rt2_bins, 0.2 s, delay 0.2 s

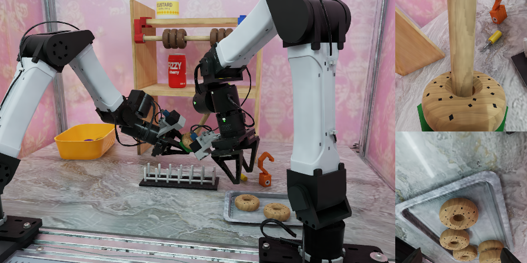R 202 -172 81, -8 -24 -97, 94 -35 1, 73. L 412 -5 65, 18 -90 -40, -86 6 -51, 20. Camera -508 -185 358, 96 15 -25, 16 -99 0

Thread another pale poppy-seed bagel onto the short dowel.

0 128 128 115 126 127 136 69 128 128 128 128 128 128 234
